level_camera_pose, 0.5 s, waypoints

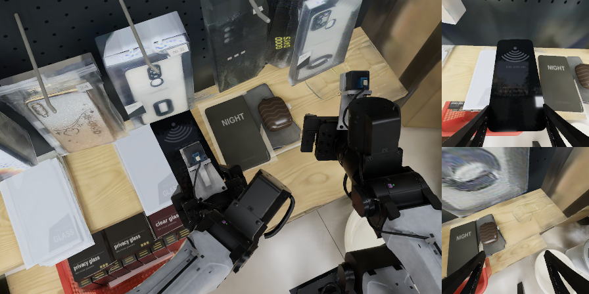R 202 677 326, -4 64 76, 100 4 2, 94. L -34 731 230, -33 65 68, 89 -2 45, 80. Camera 801, 0 93 37, 100 0 0
R550669331496564576600504502094 L491683308467565568589498545080

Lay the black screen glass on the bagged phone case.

R565666328505569572600500493095 L507686317475569568593498536070
